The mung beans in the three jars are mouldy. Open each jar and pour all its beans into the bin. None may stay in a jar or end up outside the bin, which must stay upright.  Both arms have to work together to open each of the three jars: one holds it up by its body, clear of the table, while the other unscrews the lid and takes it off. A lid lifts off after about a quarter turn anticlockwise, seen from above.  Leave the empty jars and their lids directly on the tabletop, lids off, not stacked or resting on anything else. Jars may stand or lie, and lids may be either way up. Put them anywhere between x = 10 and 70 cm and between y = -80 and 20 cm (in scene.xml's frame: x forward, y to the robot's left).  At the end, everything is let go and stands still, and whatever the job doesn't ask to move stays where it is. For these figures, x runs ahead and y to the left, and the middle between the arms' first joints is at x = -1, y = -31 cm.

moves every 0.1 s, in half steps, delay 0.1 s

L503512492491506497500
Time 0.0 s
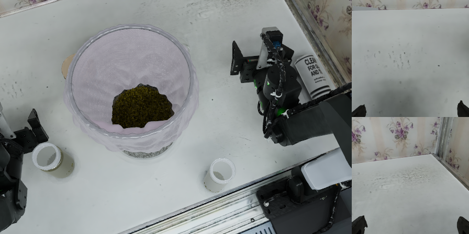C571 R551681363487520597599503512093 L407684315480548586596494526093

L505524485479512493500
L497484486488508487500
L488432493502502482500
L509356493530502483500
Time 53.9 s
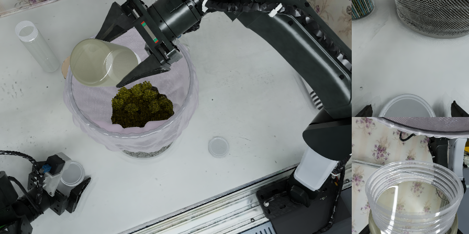C571 R477605307421534450558521422061 L442699286551558563580495440080

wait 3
R492494523519504511490 L505506487489500496500
R481490546539508522490 L509512474479500493500
R478484584562518533490 L510494472478502490500
R479474611581526542490 L509470480484504492500
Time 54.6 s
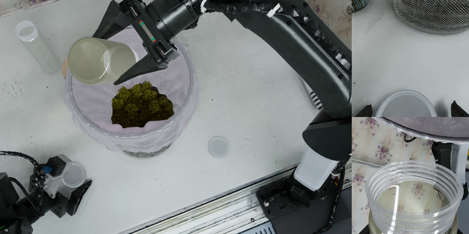C571 R475606309419535454557528422061 L443701284552560560580490440080

R492462646598538546490 L502432507502502494500
R504446665613546551490 L496410524515502493500
R517436678623550548490 L482400549528498493500
R520434686629554544490 L472394571539496493500
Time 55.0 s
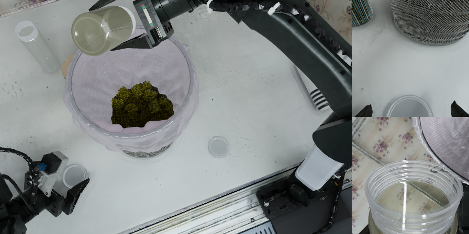C571 R473611328409536482538561431061 L442691285553557562579492440080

R527436686634554535490 L472404583540498489500
R534438682639556529490 L473412592543500486500
R542450666644550518490 L476428596541504481500
R548454651649548511490 L479434594542506479500
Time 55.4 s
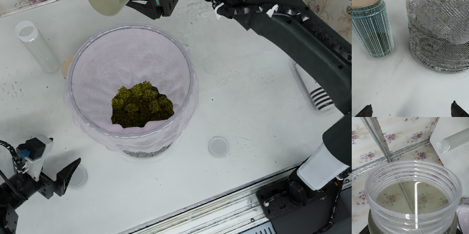C571 R476616354406527521519592466061 L439682296555544570580495440080

R548486621648536496490 L484434592541514474513
R545518599648530483490 L489432590542520471513
R540558572642520470490 L479434601541524474507
R534588555638514460490 L467442609539524480500
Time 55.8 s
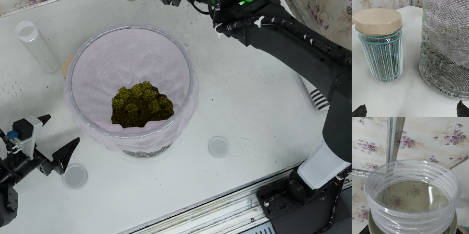C571 R481628371412513545524595520061 L436681308565526572576489435092

R533592539634510453490 L464450600536520488500
R533582533635510449490 L469464580531516492500
R537570528635512451490 L477480551520508497500
R539568527635514451490 L479490539513504498500
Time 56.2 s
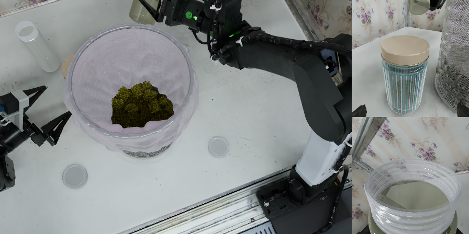C571 R486657376415513551546564562061 L431678323573511568569492428092

R539580522616512455490 L484490526508500501500
R540588519598512459490 L487490519506498502500
R533574514572510471490 L490490511
R528558510554508481490 L490492509
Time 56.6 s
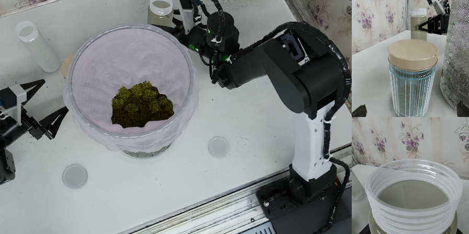C571 R491682378418513556558519579061 L430678326574508567567494426092

R522532510539506491490 L490492509
R517518511529504498490 L490492509
R516508510519504500490 L490492509
R513504511512504502490 L491494507
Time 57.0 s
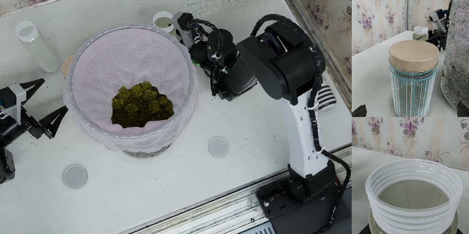C571 R493694377419513558559505581061 L430677327574508567568495426092

R513502511508504501531 L494498504
R513502511506504500531
R513500511504504499527
R511496510506504500500
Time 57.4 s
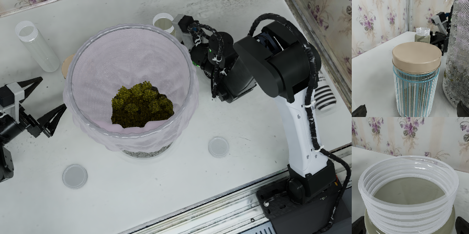C571 R493695377419511558559503581090 L429677327573508568568496427092

R511492510506504500500
R511492510506504500500
R509492510506504502500
R506492506
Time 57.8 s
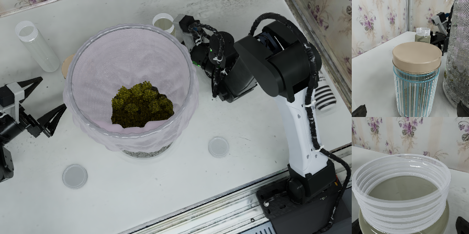C571 R494695378420511559559502581091 L429677327573508568568496427093

R503494503
R501494503
R499496502
hold
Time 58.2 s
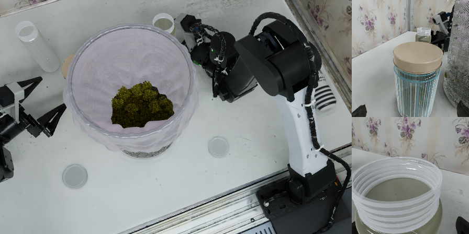C571 R495695379420510560560501580091 L429677327573508568568496427093

hold
hold
R501490492502498501500 L500498513502494501500
R504478482506496502500 L499496525504488499500
R519470464504494501500 L519506541503488499500
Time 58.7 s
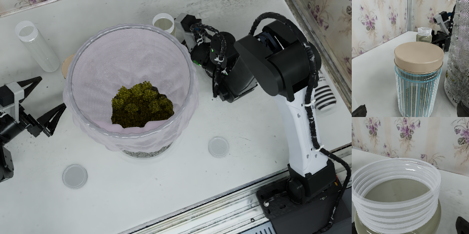C571 R495695379420509560560501580091 L429677328572508569569496428093

R533458450504492501500 L539518550501490498500
R544442450504494501500 L565530555497498497500
R547428453507496505500 L573534556496500499500
R537436467507498505500 L563526550498502499500
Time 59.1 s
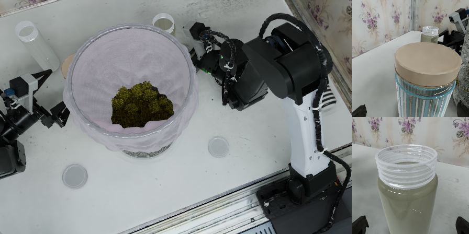C571 R502694372421513560561502580091 L435680335570508570571495430093

R527452478505500504500 L553518542500502500500
R511468487 L537508526502504501500
R502474490 L528506516502504501500
R498476493503496503500 L517504506
